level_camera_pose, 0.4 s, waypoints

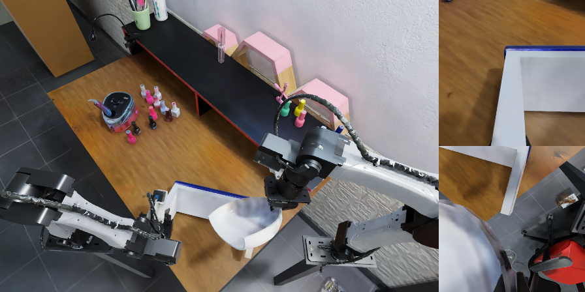R 149 644 224, -16 97 -17, 99 17 0, 10. L -170 828 275, 15 64 76, 98 2 -21, 15. Camera 965, 1 84 54, 100 -1 0
R537661306484597483599517500010 L458707319515564576598502479015

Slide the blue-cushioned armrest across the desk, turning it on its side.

R537661306484597483599517500000 L458707319516566574598500479000
